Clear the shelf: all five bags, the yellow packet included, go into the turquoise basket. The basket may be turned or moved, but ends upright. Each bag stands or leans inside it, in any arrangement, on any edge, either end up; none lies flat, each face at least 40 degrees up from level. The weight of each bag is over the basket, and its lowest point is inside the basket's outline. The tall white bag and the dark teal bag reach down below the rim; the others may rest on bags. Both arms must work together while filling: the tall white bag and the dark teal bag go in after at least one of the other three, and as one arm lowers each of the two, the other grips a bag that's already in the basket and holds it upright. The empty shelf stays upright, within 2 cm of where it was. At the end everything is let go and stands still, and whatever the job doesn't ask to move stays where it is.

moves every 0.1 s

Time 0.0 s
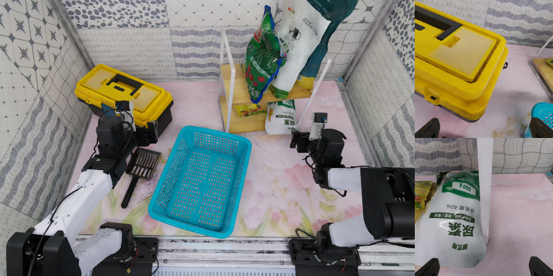C557 R583688381501537593600501499091 L442665374516545588598484491091

R496493501501499500489 L503502494498501500469
R492485501502498500489 L506504489496502501469
R487471502505497500494 L511509478492504502484
R482457504508496500500 L515511471489506502500
R480451506509496500500 L514514467487506503500
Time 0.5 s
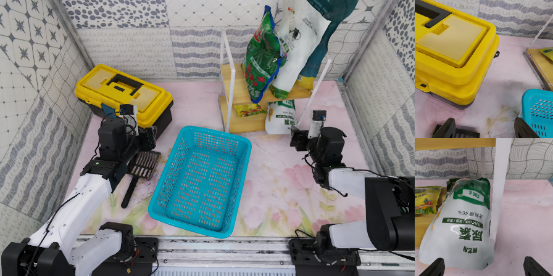C557 R580684380498535594600501502081 L445666369520549585598484487061

R481451505508496500500 L513518465486506503500
R482455503507497500500 L513519464485506504500
R482456502506497500500 L513519462484506504500
R487467502504498500500 L508515471488503504500
R488465501505498500500 L507513471488503504500
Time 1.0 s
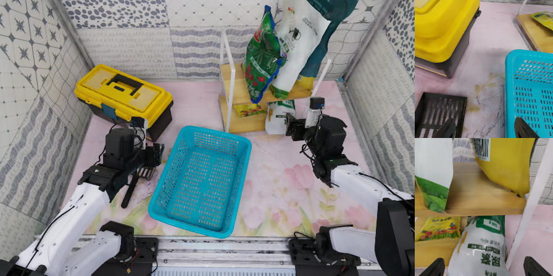C557 R571666382491525596600500509080 L452673355526564572597485479061

R487463500505498500500 L507511470488503503500
R483455499506497500500 L509511466487505503500
R487460500506498500500 L505507474490503503500
R488460499506499500500 L504507478491502503500
R487462498506498500500 L504508481491502503500
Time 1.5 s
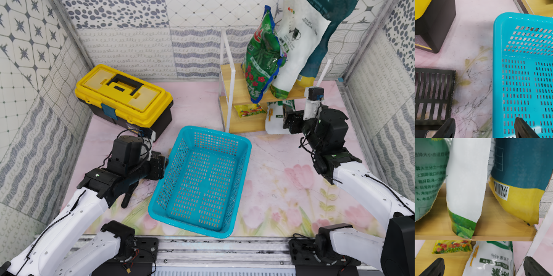C557 R565654382487520597599500514080 L455678345528575560595485474061

R484455498507497500500 L506509479491502502500
R489459498507498500500 L504505485494501502500
R489457497507498499500 L503506494496500501500
R487457496506498499500 L502509502
R483452495507497499500 L503513505498499501500
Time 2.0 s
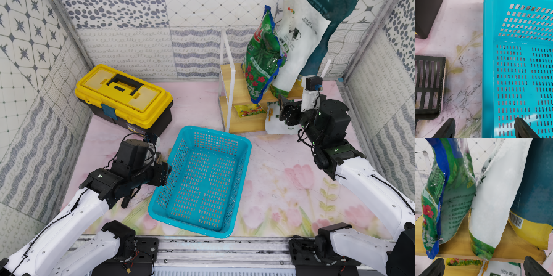C557 R560642382482514597598499518080 L457681340529579555595485472061

R488459495506498500500 L503511505
R491463495506499500500 L503513507
R492467495505499499500 L503511508
R491467495505499499500 L503510509
R492467495505499500500 L503508509
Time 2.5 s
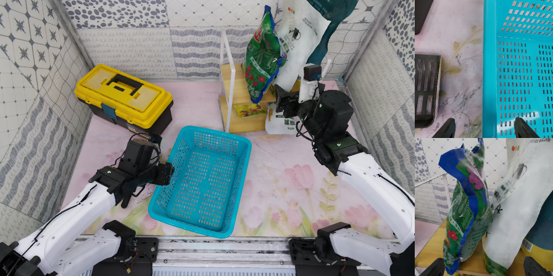C557 R553629381477508597597498523080 L459687343528581552595485472061

R495470496505500500500 L503506508
R497475496504500500500 L502505507
R497478496504500500500 L501505505
R497479496504500500500 L501505504
R497479496504500500500 L500505503
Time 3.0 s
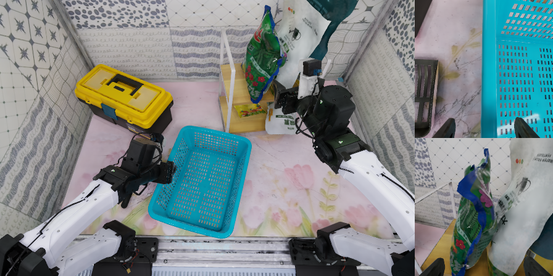C557 R551625381476507597597497524080 L460688345528580553595485472061

R498478496504500500500 L500505503
R498477497505500500500 L500506503
R498479497504500500500 L500506503
R499483497504500500500 L500505502
R500486497503501500500 L499503501
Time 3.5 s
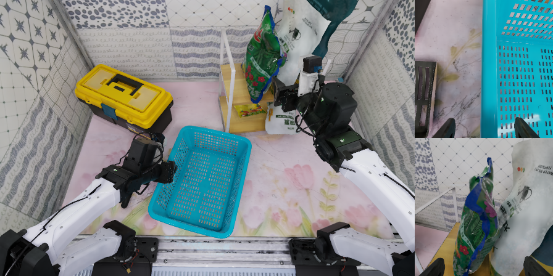C557 R550622381475505597597497525080 L461689345528580553595485472061

R501488498 L499502501
R501488498 L499503500
R501487498 L499503500
R500488498 L499503500
R500491498 L499502500
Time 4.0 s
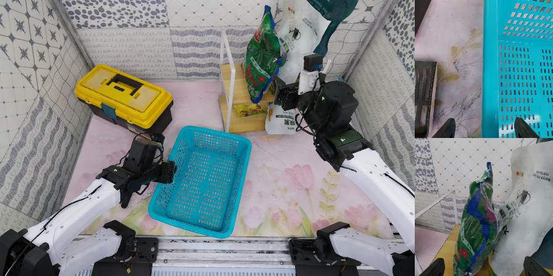C557 R550620380476504597597496524080 L460690346528580553595485472061

R501495498
R501498499
hold
hold
hold
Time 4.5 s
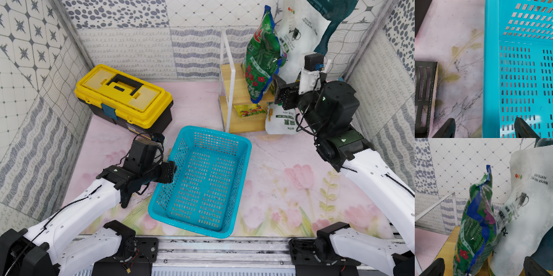C557 R550619380476503597597496524080 L460690346528580553595485473061

R498499506 L500500500500500500460
R496499511 L500500500500500500460
R492500525501499500500 L500500500500500500460
R488504538 L499500499500500500479
R486506544 L498501499500500501485
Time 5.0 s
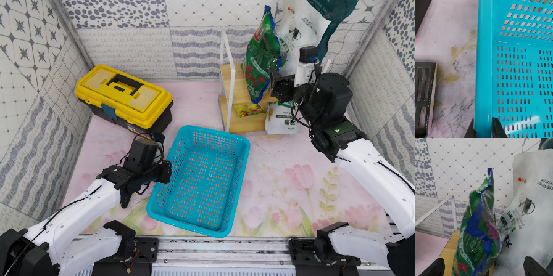C557 R548618387476503597597495524080 L461690346528580554595485473016

R487503542 L498501499500500501485
R492498528 L498501499500500501485
R494495524503499502500 L496501496500497501490
R494496523503499502500 L493501493500495501490
R494499523 L492501493500495501490
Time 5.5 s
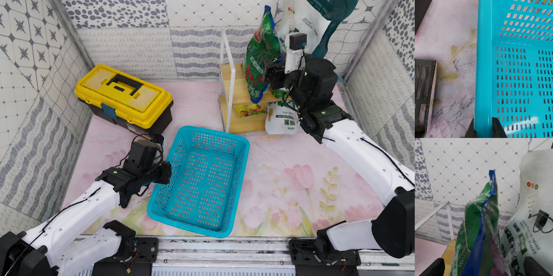C557 R545618398476502597597496524080 L460689345528579554595484474015

R495503519 L489501491499493502490
R496504513 L488501490499492502490
R498502510 L487502489499491503490
R498502510 L487503490499491503490
R498503510 L487503491499491503490
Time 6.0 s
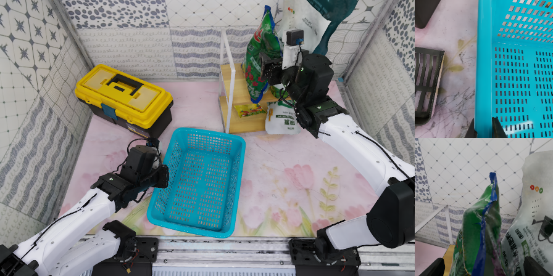C557 R544617401476502597597496524080 L459689342526578556596483480015

R498505509 L486504492499491504490
R499505507 L486504491499491504490
R499505506 L486504493498491504490
R499505506 L487504495498493504490
R499504506 L489504497498494504490
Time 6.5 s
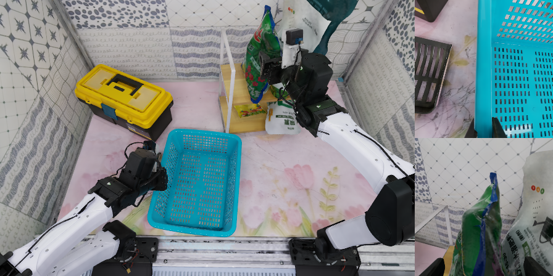C557 R544618402476501597597496524080 L457689340522578558597482487015

R499505505 L490503497499496504490
R499503504 L491504497498496504490
L491504497498497504490
L492504498498497504490
L493502498499498504490
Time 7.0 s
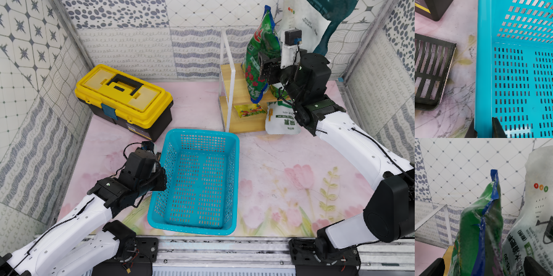C557 R543619403475501597597496525080 L456689339521578559598482489015

L495502499499499503490
L495502499499499503490
L495502499499499503490
L496502499500500503490
L496501500
L497501500
L497501500
L497501500
L496501500
L497501500
L497501500
L497501500
L497501500
L498501500
L498501500
L498501500
L498501500
L498501500
R500500500500500500460 L498501500500500502540
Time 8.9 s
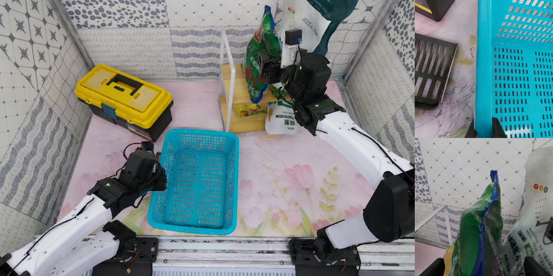C557 R543618403475501597597496525071 L454689339518579559598485490020

R500500499500500500460 L498501500500500502540
R500501500499500500460 L504499500499501497540
R499501499500499500460 L519493503501503488518
R499501499500499500460 L522493503501503486511
R500500499500500500461 L523493503501503485500
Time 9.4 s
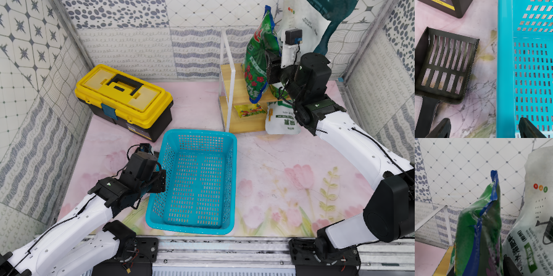C557 R544619404475501597597496525040 L449691339507581559600497493070

R500500500500500500461 L522493502501503486500
L519495501500503488500
L516497499499504491500
L512498497498504493500
L508497496498503496500
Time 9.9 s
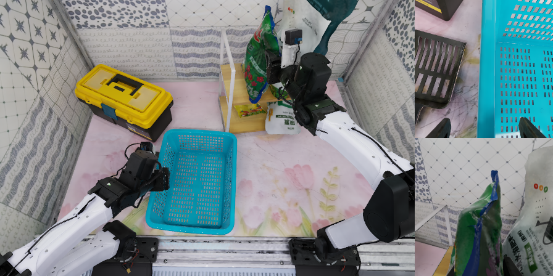C557 R544619403475501597597496525040 L453690339515579559599487492070

L502488489499502498500
L498479482
R500495498 L496467478500504499500
R499491496 L493462478500506501500
R497479487 L493469486500511502500
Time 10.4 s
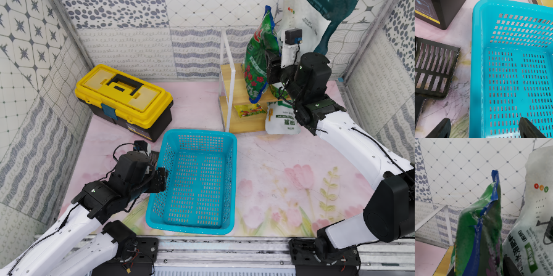C557 R543618403475502597597496525040 L454678335522575562597482487070

R496467479 L496478491499518503500
R498467479 L498490494498517504500
R500463466503499500490 L503489496500521503500
R502459456505498499490 L508487498502524502500
R503457451506498499490 L507485501503523501500
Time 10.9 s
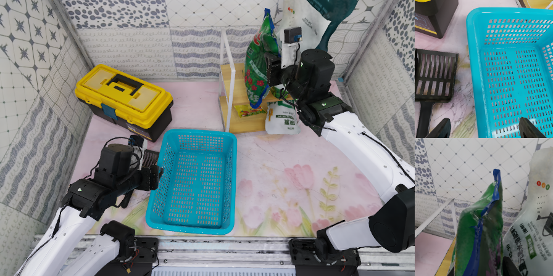C557 R542616396474511596596495526039 L451673336529575559595483474070

R508460448508496498490 L509484502505524500500
R512464447511494497490 L511483501505525499500
R516467446512493496490 L511482502506526499500
R510467458513494498490 L511485500505521499500
R509470460512492498490 L511485499506521499500
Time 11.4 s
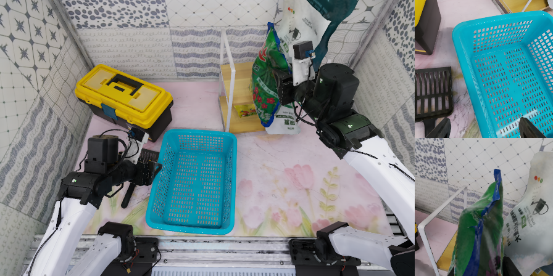C557 R544615380469515594594489533039 L452669338540573555589484457070

R509474459512491498490 L509485499506522498500
R511477452512490498490 L507483501507522498500
R509477459512491499490 L508485500506519498500
R506482459511490500490 L510486497506520497500
R504487460510489501490 L509485498506521497500
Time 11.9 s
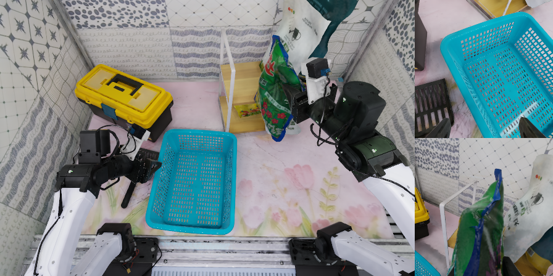C557 R548615366462514591590484540039 L453666340551569551579485441070

R504491454509487501490 L507483500507521496500
R501490461508489501490 L508486498506519497500
R499492463509487505490 L509485497507520496500
R499491463510486510490 L508484497508522495500
R500489465511486511490 L507482499509521495500
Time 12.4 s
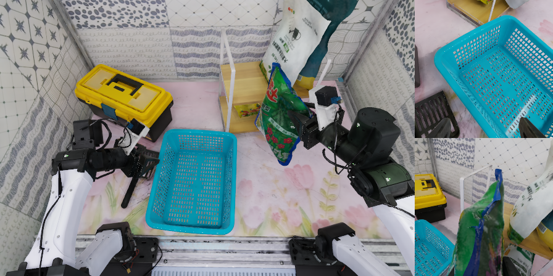C557 R551624353452519586585488551038 L452664342561566544567486427070

R491487469512484516490 L508482499510524493500
R480486474512482520490 L509483498511527492500
R468484473512480519490 L509481499512527491500
R461476471513480516490 L510481498512526491500
R460463470517481514490 L511482495511524491500
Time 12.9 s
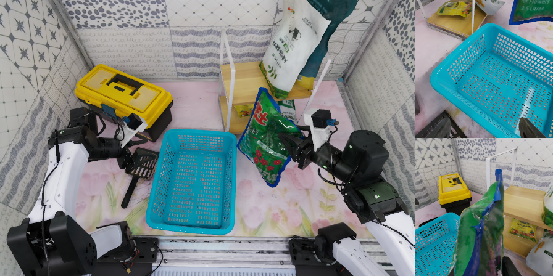C557 R542637343434517573575506566038 L452661347575558531544491411070

R462458468519483513490 L510482495510521491500
R467460470519486512490 L509483495509519490500
R468464470518487511490 L509483495508518490500
R479464479516492511490 L508485494506514491500
R478466484516492511490 L508485493505511491500
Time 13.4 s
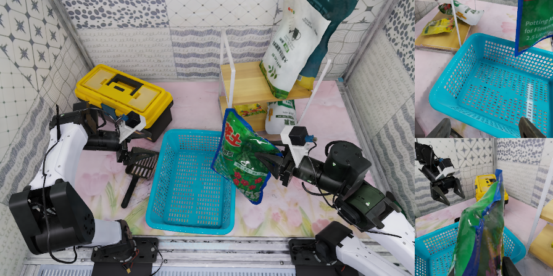C557 R526638332418513556557506582038 L453659349583552520524499403070

R474466486516491512490 L507486493504509492500
R467468487517489513490 L506486495502508492500
R475464488517491513490 L505487495501506492500
R474464495517490513490 L505488494500504492500
R470462500518488514490 L505488493499502493500
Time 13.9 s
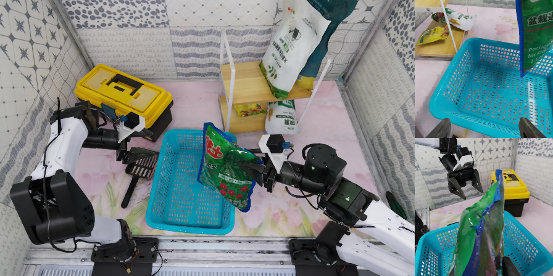C557 R514644329412516544546505589038 L454658349585550516517503401070

R465458502520486516490 L505489494498501493500
R463457506521481515490 L505489494497500493500
R465453508521478515490 L504491495497500494500
R471453508521479513490 L503494496497500496500
R479455510521481513490 L502496497498500498500
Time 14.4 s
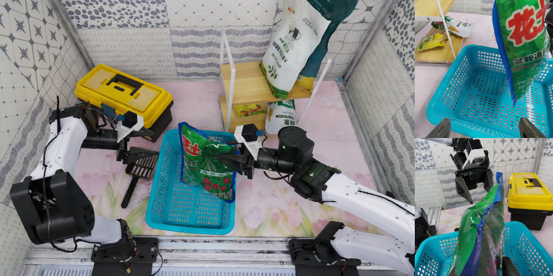C557 R501647335405513528529505596038 L455656347588546515517502401070

R485456508521483512490 L501499498
R488457507521484512490
R490459505520486511490
R492460502519488511490
R494460498518490511490
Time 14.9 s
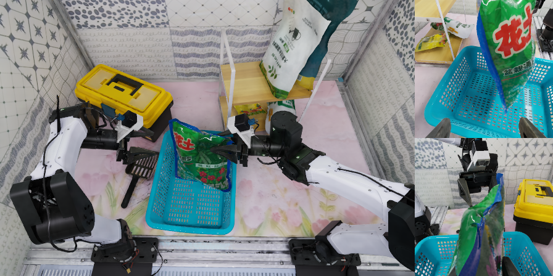C557 R497647341402511515515501599038 L455655347588545515517500401070

R495462498517491510490
R496463499517492510490
R496465502516492510490
R496467503516492509490
R496467502515493509490
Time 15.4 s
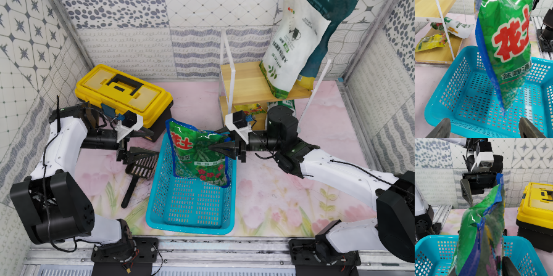C557 R495647343401509508508499600038 L455655347588545515517500401070

R497467499515494509490
R498466496514495509490
R499464495514496509490
R499464495514496509490
R499464496514497509490
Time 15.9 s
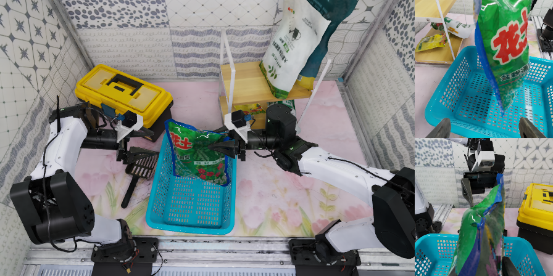C557 R494647344401509506506497600038 L455655347588545515517500401070

R499465496513497509490
R500467496512498509490
R501474496510498507490
R501481497507499505490
R501487498505500504490
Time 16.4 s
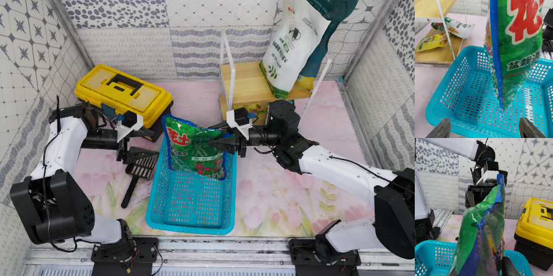C557 R494640343400503503503488599037 L455655347588545515517501401070

R501492499503501502490
R501497500
hold
R500504502
R500505503
R500504502
R500504502
R500504501
R500504501
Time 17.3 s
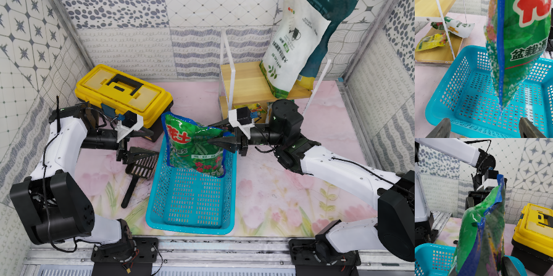C557 R494637343400501503503485599037 L455655347588545515517501401070

R500504501
R500503501
R500503500
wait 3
R497505500
R495508500500500501490
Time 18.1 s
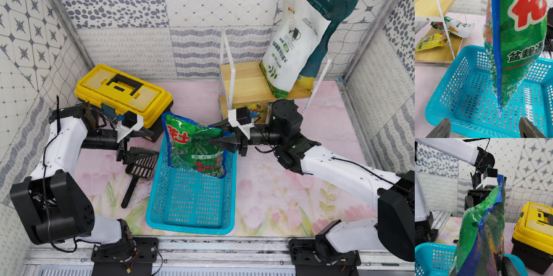C557 R494638343400501504504486599037 L455655347588545515517501401070

R494523500
R493537501
R493538500
R495542501
R497538500
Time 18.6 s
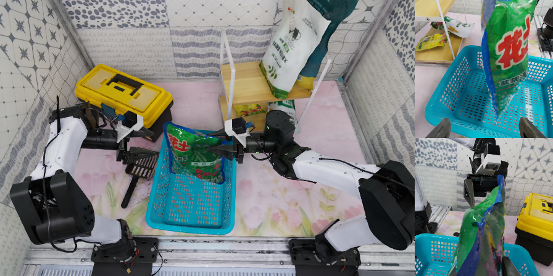C557 R493650344400503505504487599037 L455655347588545515517500401070

R498534499502500504490
R498537499502499503490 L503500500500503500500
R499537498502499503490 L506501499500505501500
R499531498503499503490 L514502498500511502500
R500527497503499503490 L521504498500517504500
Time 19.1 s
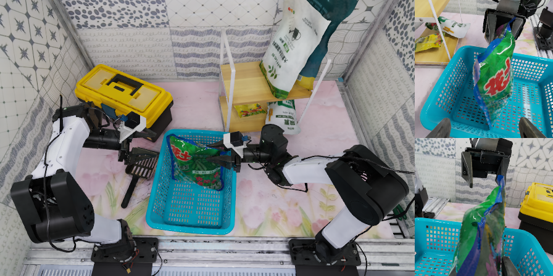C557 R492665344400503505505488599037 L457656346588546510511500401070

R500518497502499503490 L526505499500518504500
R500513496502499503490 L525505499501515504500
R501512496 L519503499501510503500
R501512496 L516502503501506503500
R501513497 L513502506501504502500
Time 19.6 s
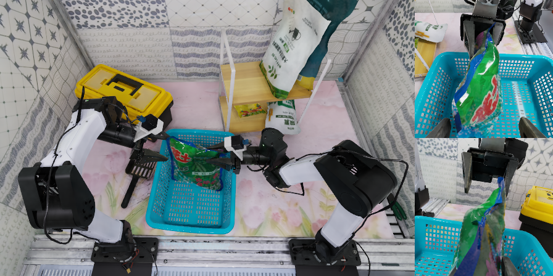C557 R492667344400499504504485599037 L467658343587550494493500400070

R501513497 L513502507501502502500
R501512497 L511502507
R501513497 L510502507501501501500
R501513497 L507501505
R501512498 L507501504
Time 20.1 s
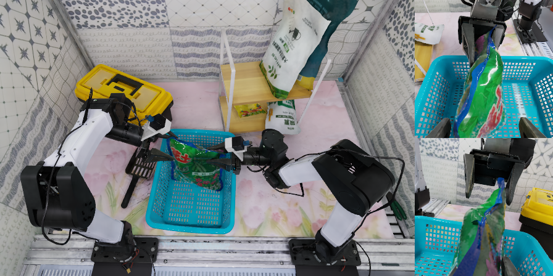C557 R492667344400498504504484599037 L470658344586551492491500400070

R500512498 L508502503501501501500
R500511499497501498490 L509502503
R500511500497501497490 L507502502
R500510500497501497490 L503501502
R500510501496501497490 L501500502
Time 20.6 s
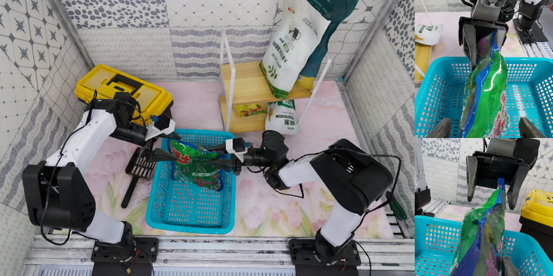C557 R493667343400496504504482598037 L473659344585551492490500400070

R500510501496501497490
R500510501496501497490
R500510501496501497490
R500510501497501497490
R500510501496501497490
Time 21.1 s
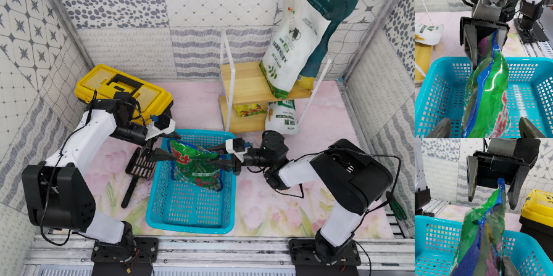C557 R493667343400496504504482598037 L473659345585551492490501400070

R500509501497501497490
R500509501497501497490
R500509501497501497490
R500508501497501497529 L500500500500500500460
R500507501497500497529 L500500500500500500460
R502506500497500497525 L500500500500500500460
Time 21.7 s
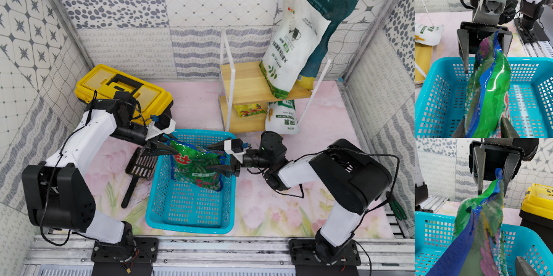C557 R492671344400500506506486599064 L473659345585551492490502401031

R504494498 L500500500500500500467
R515485497501498503500 L500500500499500500472
R527480497503498504500 L500500500500500500474
R539475495504498505500 L500500500500500500474
R544470493506497506500 L500500500500500500474
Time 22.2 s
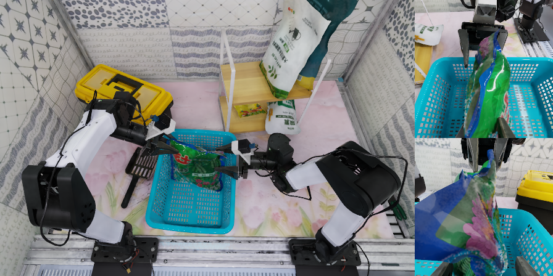C557 R499674344401505510510491599064 L473659345585551492490501401027

R538470489506495506500
R536472483505497506500
R537474478504500506500
R535474477503502506500
R535467484503507507500
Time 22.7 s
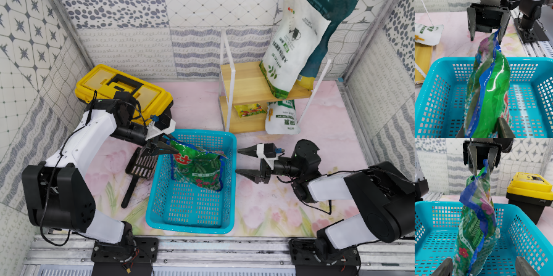C557 R515671340402503517517491598064 L473659345585551492490501401027

R536463492503512507500
R527468495502510506500
R524468505500511506500
R523470515497512505500
R523471517496513505500
